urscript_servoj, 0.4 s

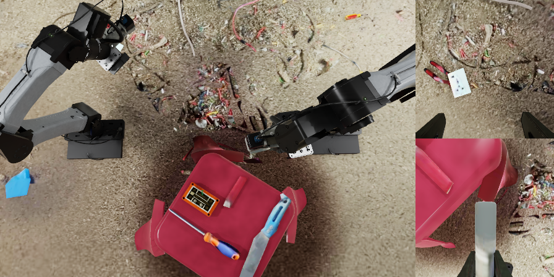R joints 117 82 99 -86 6 13, -115 -138 300, -8 37 -92, 98 22 0, 19. L joints -36 56 58 -64 -6 16, 195 283 206, 44 -18 -88, -72 -66 -23, 80. Camera -255 21 1019, 21 0 -98, -2 -100 0
servoj([2.0472, 1.4241, 1.7292, -1.5000, 0.1009, 0.2351]) # right
rq_move(203) # right
servoj([-0.6239, 0.9763, 1.0132, -1.1228, -0.1117, 0.2863]) # left
rq_move(34) # left

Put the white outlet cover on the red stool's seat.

servoj([2.1888, 1.5910, 1.9202, -1.4847, 0.0530, 0.1002]) # right
rq_move(254) # right
servoj([-0.3678, 1.0039, 0.8633, -0.9648, -0.0705, 0.4364]) # left
rq_move(33) # left
